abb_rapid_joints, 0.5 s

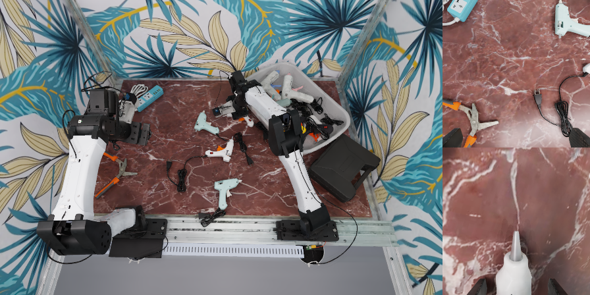R joints 26 150 135 -54 -4 -86, 522 -40 23, 27 22 -94, 88 34 33, 54. L joints 3 64 72 -66 7 12, 268 292 250, 50 -10 -86, -20 -98 0, 91. Camera -167 -9 928, 49 2 -87, 2 -100 -2
T_ROB_R: MoveAbsJ [25.7,149.9,134.6,-54.2,-4.1,-86.2], vmax, fine, tool0;
T_ROB_R: g_MoveTo 53.9;
T_ROB_L: MoveAbsJ [2.6,64.4,71.7,-66.2,7.3,11.9], vmax, fine, tool0;
T_ROB_L: g_MoveTo 91.2;

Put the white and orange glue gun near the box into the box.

T_ROB_R: MoveAbsJ [25.8,150.3,134.4,-54.2,-3.9,-86.1], vmax, fine, tool0;
T_ROB_R: g_MoveTo 0.0;
T_ROB_L: g_MoveTo 92.4;
